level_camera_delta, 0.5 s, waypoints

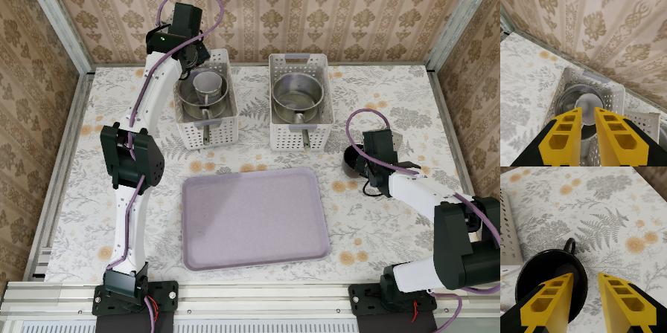R 329 893 498, 23 78 58, 91 4 -41, 33. L -167 746 743, -8 75 66, 87 -27 41, 16. Camera 956, 0 88 48, 100 0 0

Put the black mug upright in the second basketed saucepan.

R500501500500501500467 L500500500500500500499
